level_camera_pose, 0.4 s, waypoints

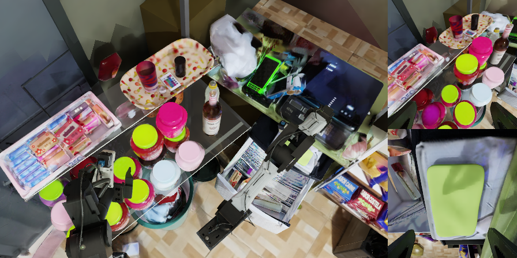R 449 1169 512, 1 100 0, 61 -1 79, 91. L -226 779 271, 5 49 87, 99 11 -12, 92. Camera 1231, 0 89 45, 100 0 0
R612792378501600500561499579091 L444695318505549587599511488092

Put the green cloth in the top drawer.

R613807379499600499561501579092 L443695318505549587599511488092
